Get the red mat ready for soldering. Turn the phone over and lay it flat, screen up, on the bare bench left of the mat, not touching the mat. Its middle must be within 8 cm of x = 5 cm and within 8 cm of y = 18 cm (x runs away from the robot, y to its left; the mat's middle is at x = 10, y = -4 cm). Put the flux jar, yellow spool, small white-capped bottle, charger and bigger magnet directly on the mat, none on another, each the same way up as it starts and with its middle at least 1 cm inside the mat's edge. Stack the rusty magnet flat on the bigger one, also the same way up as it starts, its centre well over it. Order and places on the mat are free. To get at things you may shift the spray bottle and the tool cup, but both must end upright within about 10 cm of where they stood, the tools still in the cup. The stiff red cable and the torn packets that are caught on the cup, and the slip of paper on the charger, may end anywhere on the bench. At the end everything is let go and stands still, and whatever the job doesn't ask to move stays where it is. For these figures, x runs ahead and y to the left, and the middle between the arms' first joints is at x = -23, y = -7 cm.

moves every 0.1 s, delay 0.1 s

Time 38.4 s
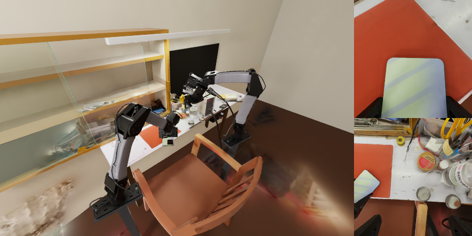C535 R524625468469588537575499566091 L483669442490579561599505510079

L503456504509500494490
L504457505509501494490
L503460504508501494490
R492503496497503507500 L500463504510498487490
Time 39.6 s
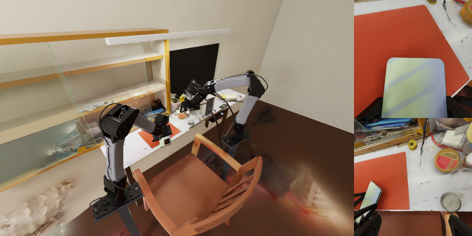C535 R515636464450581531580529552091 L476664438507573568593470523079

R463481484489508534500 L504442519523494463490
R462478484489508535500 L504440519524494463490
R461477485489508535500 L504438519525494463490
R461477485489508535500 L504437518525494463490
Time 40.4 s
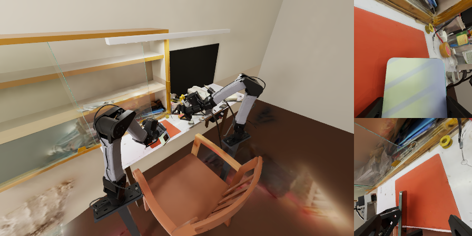C535 R499642455422555529562573529091 L471659440522551583560426530079

R466479491489511534500 L499441513525494464490
R467477492489511535500 L497447511524495465490
R468477492489511535500 L496449508523495465490
R472476492490510534500 L495449507523495467490
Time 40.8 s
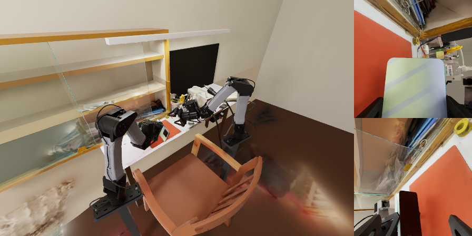C535 R489645452414539532545588516091 L469654442525535590535410525079

R476475493491509531500 L496447506523496470490
R480473494492508528500 L496447505522497473490
R485471497494506523500 L496451504520498479490
R486471497495505521500 L496455503517498485490
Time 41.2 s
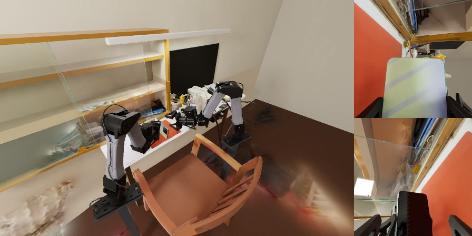C535 R483647450410524537528596506091 L468651443526522594513403519079

R485472496495505519500 L497460502515499489490
R484476494495504518500 L497463502514499492490
R484478493496504517500 L497465501513499493490
R485479494496504517500 L497466501513499494490
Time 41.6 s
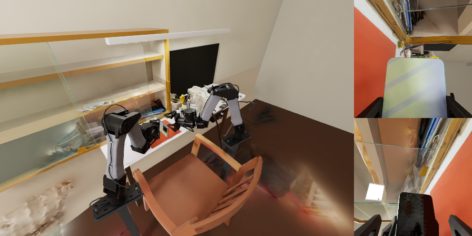C535 R481645449410516540518598501091 L468649444526518595507402516079

R487480494496503516500 L497469501512499494490
R490479495497502513500 L497471501511499495490
R492479496498501511500 L498475501509500496490
R493479496498500509500 L500480501507500498490
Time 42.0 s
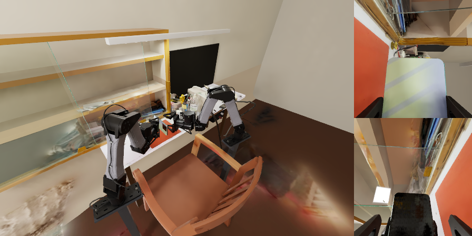C535 R479645449410510543510599499091 L468645444526512596504401511079

R492482495499500508500 L500485500505500499490
R493484495499500507500 L501489500503501499490
R493484495499500507500 L501492500
R494487495499499506500 L501494500
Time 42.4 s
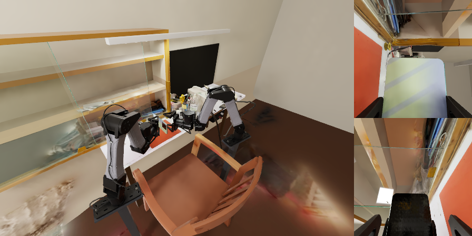C535 R478643448410507543507600498091 L467642444526507596502400507079

R497493497499499503500 L501497500
R499498499
hold
hold
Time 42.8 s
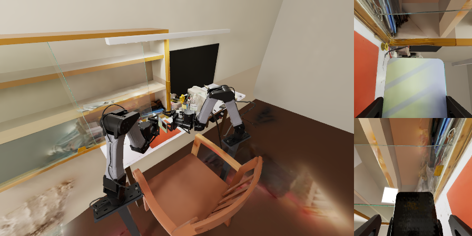C535 R477640448410503543502600497091 L467640444526506596502400506079

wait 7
R499503499
R500504500
R498504486500497500500
R497504476500495500500
R497502472500494500500
R498500474500494501500
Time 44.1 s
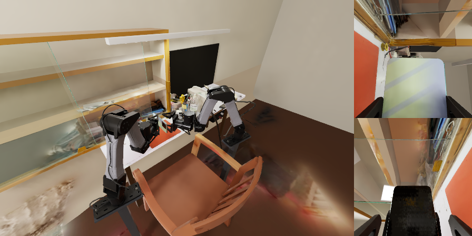C535 R476641443408504540503600497091 L467640444526506596502400506079

R499499481500496501500
R499498484500496501500
R499499486500497501500
R499498490
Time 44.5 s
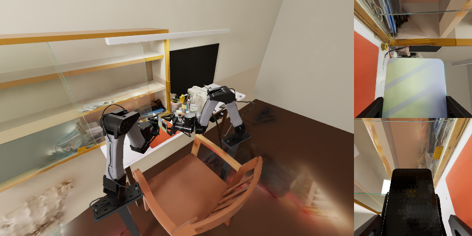C535 R476641436406504535504600498091 L467640444526506596502400506079

R499498491500498501500
R500499492
R500499491500498501500
R500499491
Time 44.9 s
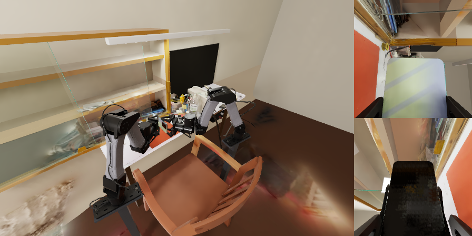C535 R476641433406504533504600498091 L467641444526506596502400506079

R500499494
R500499496500499501500
R500499499500500501475
R500499499500500501475
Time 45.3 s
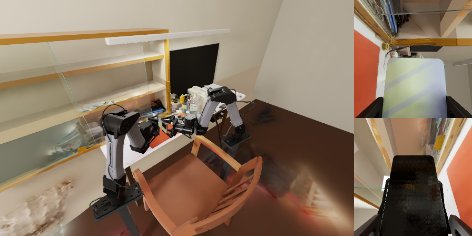C535 R476641431405504531504600498086 L467641444526506596502400506079

R500499499500500501486
R500500499500500501488
R500499500500500501488
R500499500500500501488
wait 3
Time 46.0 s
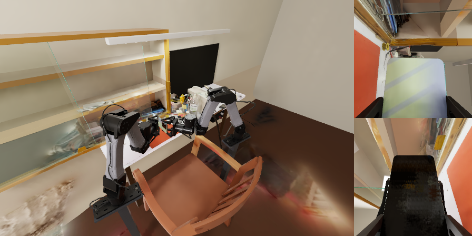C535 R476641431405504531503600498079 L467641444526507596502400506079

hold
hold
L500499500501500500514
L500499500501500500511
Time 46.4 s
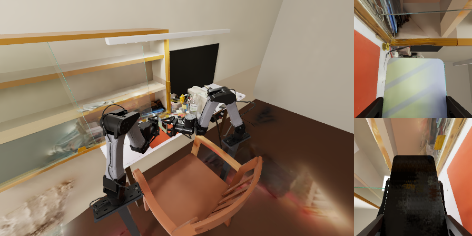C535 R476641431405504531503600498079 L467641444526507596502400506079

L500499500501500500509
R500496500
R500496500
R500496500
R500497499 L489501491
R500497500 L477501483
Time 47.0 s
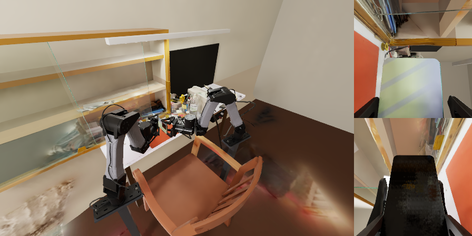C535 R476642431405504531504600498079 L467640444526506596502400506089

R500497500 L466499475498499502500
R500497501 L463497471496500504500
R494498498506497498490 L468495470491503509500
R489499495512493496490 L472501470484505515500
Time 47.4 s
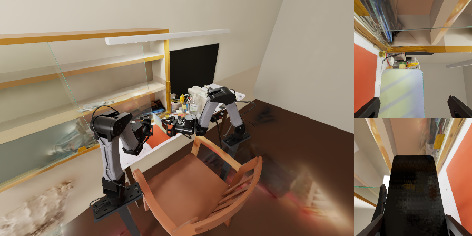C535 R476642431405504531503600498079 L455634438523501597501400501089

R487499494513493496490 L482516476480505516500
R484500492516491495490 L484530476474506519500
R482504492519490493490 L482544475468506521500
R485507494517491493490 L483546478469505518500
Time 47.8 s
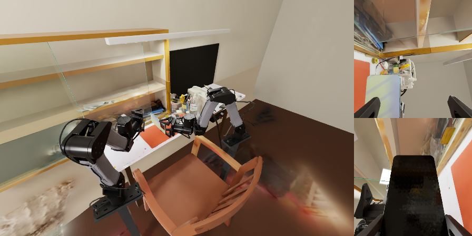C535 R472640428403503525505600509079 L446621432524504597512401501089

R484507494519490492490 L482534477471505518500
R483508493520489492490 L482529476470506519500
R484507493518491493490 L483528477472505516500
R483507493519490493490 L482524473473505517500
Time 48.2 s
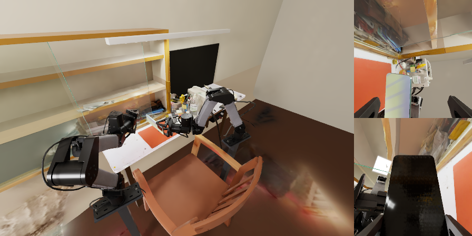C535 R468641426401505516509596525079 L437619426521522595528405516089

R483507492520489492490 L481527470470506517500
R485506494517490493490 L483528473472506514500
R484506494518490493490 L482521470473506515500
R483508493520489493490 L483520466472507515500
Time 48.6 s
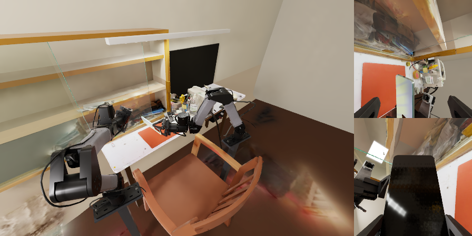C535 R464642424401508508511591540079 L429616421517538591543414528089

R485508494517491493490 L486520469475506513500
R484509494518490493490 L484515467476506513500
R484509493520490493490 L483516464474507514500
R485508495517491494490 L485515467476506511500
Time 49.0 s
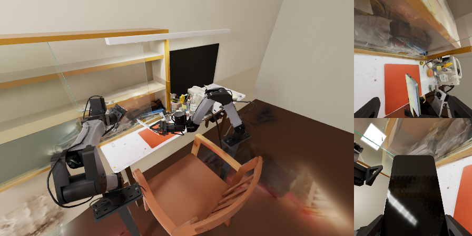C535 R460643421401513501512583555079 L421612416511552585555426538089

R485509495518490494490 L484514467475507512500
R484510495519489493490 L483519465472507512500
R486510496517491494490 L486520468474506509500
R484510495518490493490 L484516466474506510500
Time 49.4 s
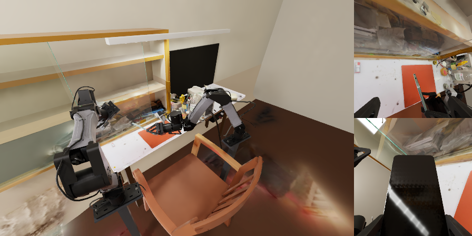C535 R455644419402519494510572569079 L412606409503562578567441545089

R483512493519489493490 L482515463472505511500
R484511495517491494490 L483515467474504510500
R484513495518490494490 L481514465474504511500
R483516494519489493490 L479514462472504511500
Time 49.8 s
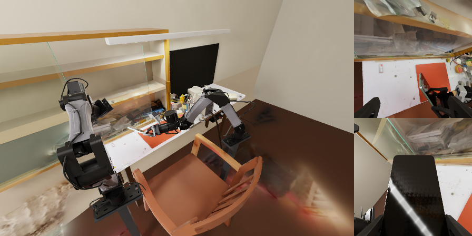C535 R450646416404525489507560580079 L405601404495570571575456549089

R484514495516491494490 L481515465474503509500
R484515495517490493490 L479512464474503510500
R484516494519489493490 L479512461472503511500
R485514494516490494490 L482512465474503508500
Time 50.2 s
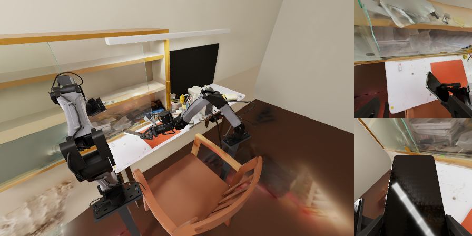C535 R445649414407533485502546589079 L396597398485577562581474553089

R485516493517490494490 L480511464473503509500
R484519492519489492490 L479510462472503509500
R486517494516490493490 L482511465474503507500
R486519492518489493490 L492516472478502503500
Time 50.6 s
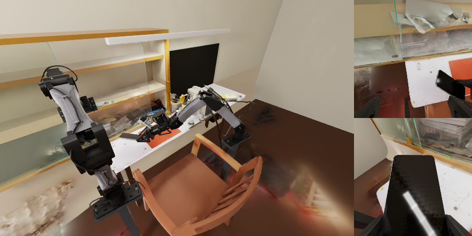C535 R439652413410540483496531595079 L387592392472580553584493554089

R485522489520487492490 L501522478482502498500
R482524487522486491490 L505523483484501495500
R484525486523485490490 L505522485486501494500
R494522489518488491490 L505521486487500494500
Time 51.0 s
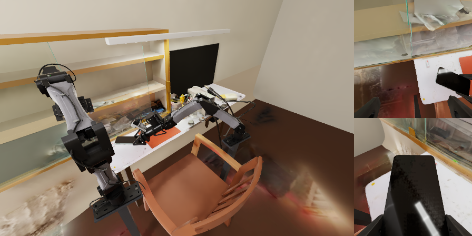C535 R432656411414547483488514598079 L385591389469582548585501553089

R499524492513491491490 L504521487487500494500
R501525495509494492490 L504518488489500494500
R498524496506496493490 L505513490492500495500
R499517497504497495490 L506507491495500497500
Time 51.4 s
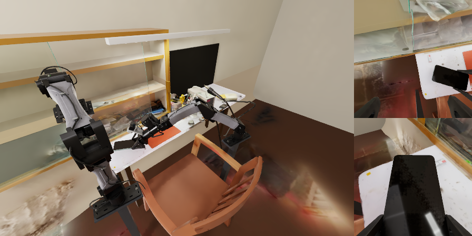C535 R430661409418555482480502598079 L385595387471586542585503553089

R501514498503498496490 L505503494497500498500
R501510498502498497490 L503501497
R499508499 L502500499
R499510499
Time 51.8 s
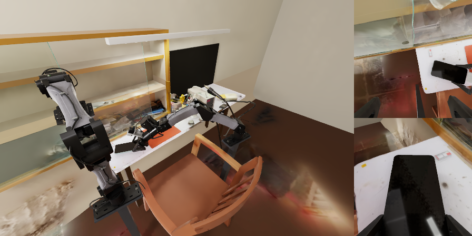C535 R430665409421558482479501598079 L386597385473589538585503553089

R500512499501499498490
R499511499
R499508499
R499504499
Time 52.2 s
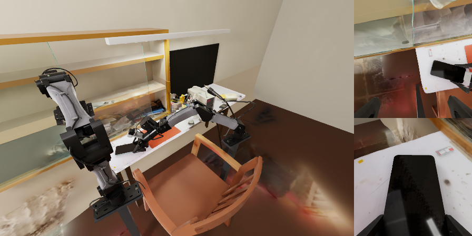C535 R430668409422560482478500598079 L387597385473589538585503553089

R498500499
R498499499
R498499499
R498499498
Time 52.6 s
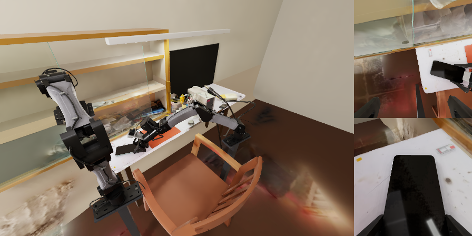C535 R430669409422560482478500598079 L387597385473589538585503553089

hold
R500502499
R501504499
R502504499
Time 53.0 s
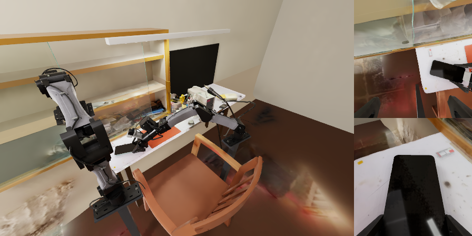C535 R430668409421559482478500598079 L387597385473589538585503553089

R501502499
hold
hold
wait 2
R500499500499500500514
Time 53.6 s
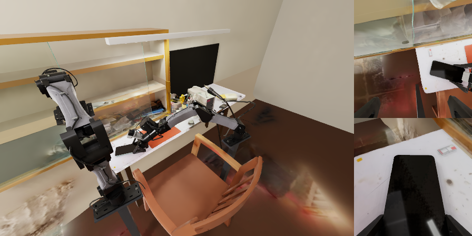C535 R430669408422560482478500598079 L387597385473589538585503553089

R500499501499500500512
R500499500499500500509
R502502501
R502504501
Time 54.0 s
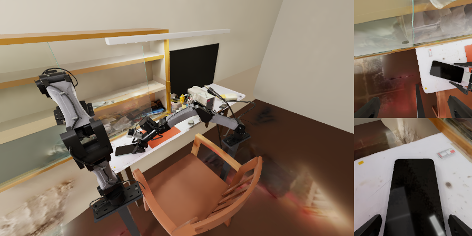C535 R429668408421559482478500597090 L387597385473589538585503553089

R502504501
R502481501500501502500
R502457501499501505500
R502440501499500508500
R501423501499500510500
R500430501499500510500
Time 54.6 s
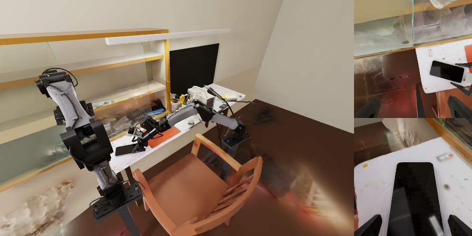C535 R430662408420557481477500597090 L387597385473589538585503553089

R502448501499501507500
R511470515499508503500
R519483528500515501500
R517486528500515501500
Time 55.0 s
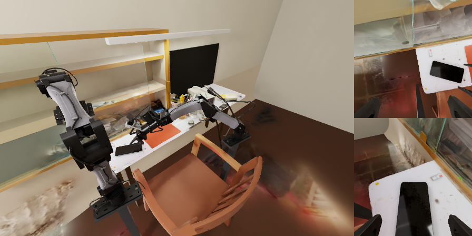C535 R430650408416552482478499598090 L386597385473588538585503553089

R515477536500520504500
R514471542499523507500
R514474538499521506500
R514474543499523506460
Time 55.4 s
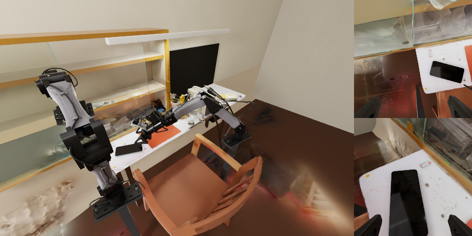C535 R437651414416553493491499600090 L386597385473588538585503553089

R516476549500525506460
R517481543500522505468
R519482546500523505487
R520482549500525505493
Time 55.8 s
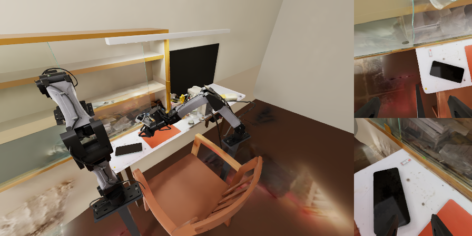C535 R441649424415552508509499600042 L386597385473589538585503553089

R519482543500522505500
R520482547500523505500
R523483550500525506500
R522485544500522505500
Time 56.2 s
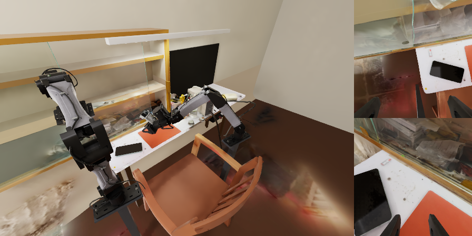C535 R446649433417551523526499597039 L386597385473589538585503553089

R524487547500523505500
R525488548500524505500
R524488544500523504500
R526489547501524504500
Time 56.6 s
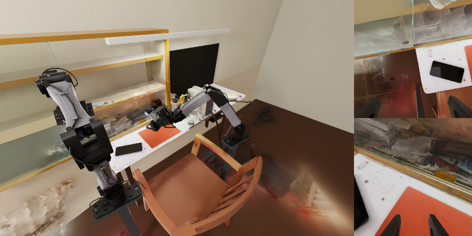C535 R452650444422550537542499591039 L386597385473588538585503553089

R528489549501525505500
R528491545501523504500
R529492548501523504500
R531493549501524504500
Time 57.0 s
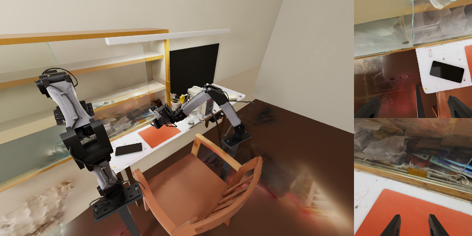C535 R458652455429549550558500582039 L386597385473588538585503553089

R530493545501523504500
R531494546501523504500
R532495547502524504500
R532497545502523503500
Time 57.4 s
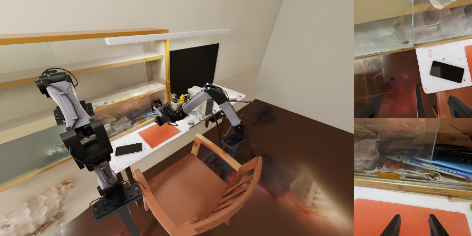C535 R463654466438548562571501570039 L386597385473588538585503553089

R534500546502523502500
R535503546501523502500
R535508543501522501500
R530507533502518500500
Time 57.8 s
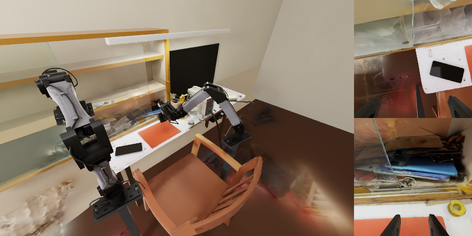C535 R469654478448546572582504557039 L386597385473588538585503553089

R528510528502516498500
R527514524501514497500
R526516524501514496500
R526518522501513495500
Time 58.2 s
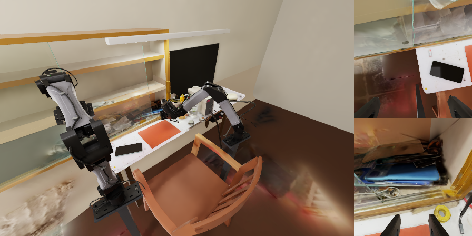C535 R473653484454544577588507548039 L386597385473588538585503553089

R525520521501512494500
R524521518501511494500
R523521516501510493500
R522520515501510493500
